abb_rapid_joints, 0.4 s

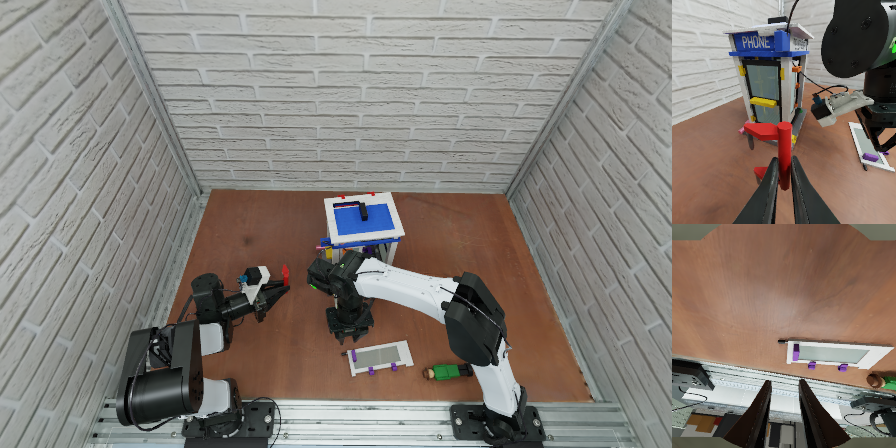R joints 59 121 100 -77 -13 45, 165 35 85, -27 0 -96, 20 -98 -6, 27. L joints 12 82 14 44 69 22, 276 200 139, 51 -85 -13, -86 -51 0, 11. Camera -121 68 897, 62 0 -78, 1 -100 1
T_ROB_R: MoveAbsJ [58.6,121.5,99.7,-76.6,-13.1,44.8], vmax, fine, tool0;
T_ROB_R: g_MoveTo 27.1;
T_ROB_L: MoveAbsJ [11.9,81.6,13.6,43.8,69.2,22.4], vmax, fine, tool0;
T_ROB_L: g_MoveTo 10.9;

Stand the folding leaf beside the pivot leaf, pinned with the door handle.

T_ROB_R: MoveAbsJ [58.1,124.1,97.7,-77.6,-14.0,45.3], vmax, fine, tool0;
T_ROB_R: g_MoveTo 27.9;
T_ROB_L: g_MoveTo 0.0;
